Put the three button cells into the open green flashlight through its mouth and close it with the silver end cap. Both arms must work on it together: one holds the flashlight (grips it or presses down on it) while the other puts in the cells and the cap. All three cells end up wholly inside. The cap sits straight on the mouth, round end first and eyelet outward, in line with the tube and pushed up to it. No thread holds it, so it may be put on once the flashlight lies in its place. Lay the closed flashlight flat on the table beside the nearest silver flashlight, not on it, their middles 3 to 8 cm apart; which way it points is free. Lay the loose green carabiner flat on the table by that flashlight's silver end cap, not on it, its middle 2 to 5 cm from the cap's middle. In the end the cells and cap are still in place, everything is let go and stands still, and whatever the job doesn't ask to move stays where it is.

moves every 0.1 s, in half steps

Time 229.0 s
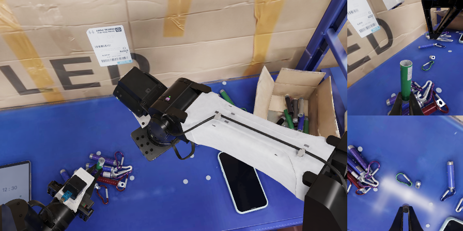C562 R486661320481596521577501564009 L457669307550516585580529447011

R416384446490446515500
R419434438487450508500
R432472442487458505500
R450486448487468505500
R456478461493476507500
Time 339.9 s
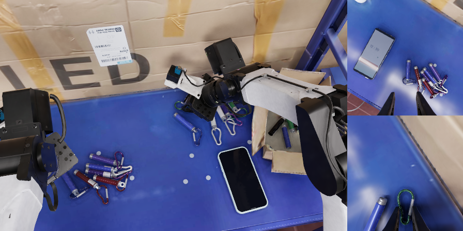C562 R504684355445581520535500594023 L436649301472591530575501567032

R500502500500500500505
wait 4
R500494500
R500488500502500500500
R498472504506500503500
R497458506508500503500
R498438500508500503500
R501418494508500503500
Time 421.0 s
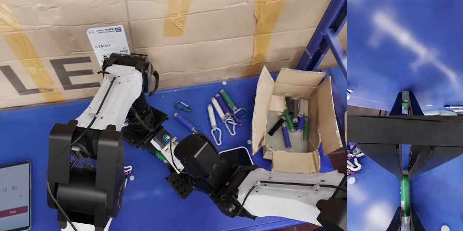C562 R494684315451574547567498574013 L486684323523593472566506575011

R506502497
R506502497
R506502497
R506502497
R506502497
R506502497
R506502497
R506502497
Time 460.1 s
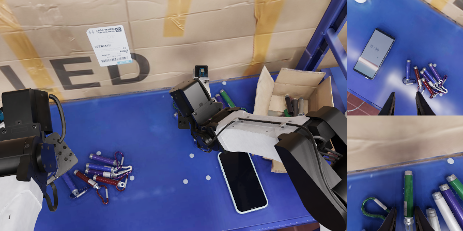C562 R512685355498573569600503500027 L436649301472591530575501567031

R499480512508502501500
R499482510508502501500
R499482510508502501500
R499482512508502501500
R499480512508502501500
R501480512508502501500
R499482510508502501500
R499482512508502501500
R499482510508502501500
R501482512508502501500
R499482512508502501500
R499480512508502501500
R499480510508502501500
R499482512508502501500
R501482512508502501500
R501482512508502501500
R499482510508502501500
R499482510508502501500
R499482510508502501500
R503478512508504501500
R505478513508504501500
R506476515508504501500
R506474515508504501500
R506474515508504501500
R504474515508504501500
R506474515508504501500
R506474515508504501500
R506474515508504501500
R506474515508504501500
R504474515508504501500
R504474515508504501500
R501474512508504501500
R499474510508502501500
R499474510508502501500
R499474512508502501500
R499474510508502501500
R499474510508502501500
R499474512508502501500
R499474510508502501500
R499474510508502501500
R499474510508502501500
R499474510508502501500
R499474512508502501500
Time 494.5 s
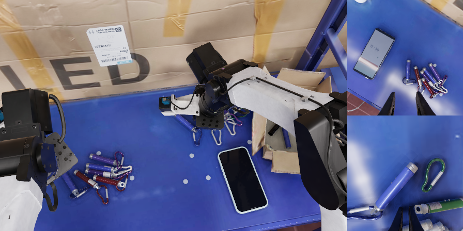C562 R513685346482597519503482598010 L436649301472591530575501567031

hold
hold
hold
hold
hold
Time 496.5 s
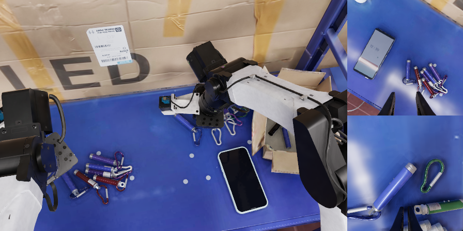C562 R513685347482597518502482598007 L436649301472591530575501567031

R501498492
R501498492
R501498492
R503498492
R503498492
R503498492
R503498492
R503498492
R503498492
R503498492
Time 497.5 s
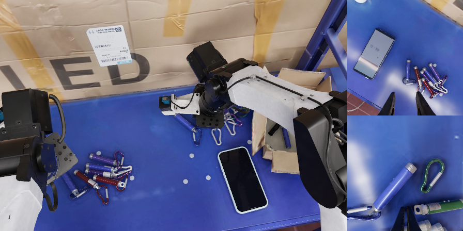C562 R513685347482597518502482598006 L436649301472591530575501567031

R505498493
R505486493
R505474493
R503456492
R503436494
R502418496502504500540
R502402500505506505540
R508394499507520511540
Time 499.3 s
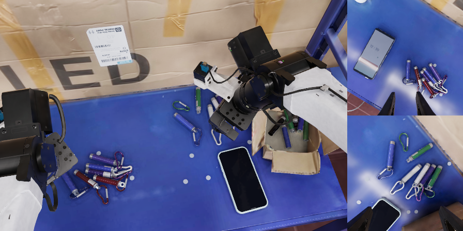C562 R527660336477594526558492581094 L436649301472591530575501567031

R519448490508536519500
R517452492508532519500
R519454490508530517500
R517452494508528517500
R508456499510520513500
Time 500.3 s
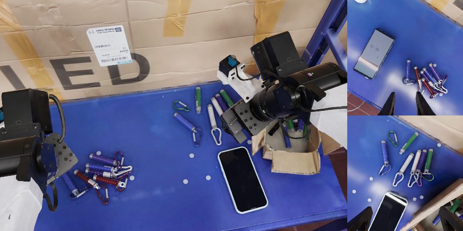C562 R533655332475592531577500563094 L436649301472591530575501567031

R506462503511512509500
R503466504509508507500
R502470504509506507500
R502470504509506505500
R502470504509504505500
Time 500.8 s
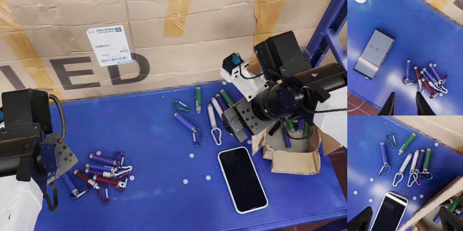C562 R533654332475591532579501561094 L436649301472591530575501567031

R502470504509504505500
R502470504509504505500
R500470504509504505500
R500470504509504505500
R502470504509504505500
R502470504509504505500
R500470504509504505500
R500470504509504505500
R500470504509504505500
R500470504509504505500
R500470504509504505500
R500472504509502505500
R500474504510502503500
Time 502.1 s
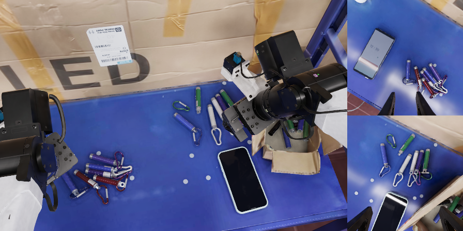C562 R533653332474591533580501560094 L436649301472591530575501567031

R500476504510502503500
R502476504510502503500
R500476504510502503500
R500478504508502503500
R502480504508502503500
R500480504508502503500
R500480504508502503500
R500480504508502503500
R500480504508502503500
R500480504508502503500
R500482504508502503500
R500486504506502503500
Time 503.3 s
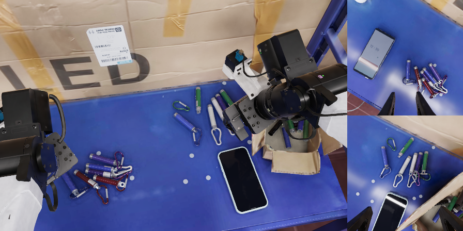C562 R533651332473590535580500560094 L436649301472591530575501567031

R502494504
hold
hold
hold
hold
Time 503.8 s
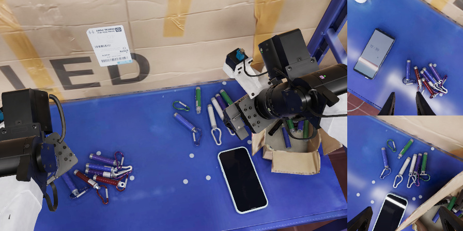C562 R533650332473589536580500560094 L436649301472591530575501567031

hold
hold
hold
hold
hold
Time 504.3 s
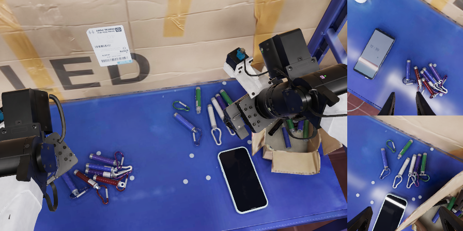C562 R534650333473589536580500559094 L436649301472591530575501567031

hold
hold
hold
hold
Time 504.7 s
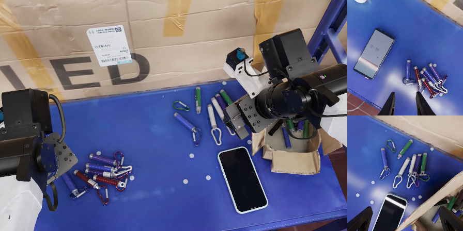C562 R534650333473589536580500559094 L436649301472591530575501567031

hold
hold
hold
hold
hold
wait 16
done
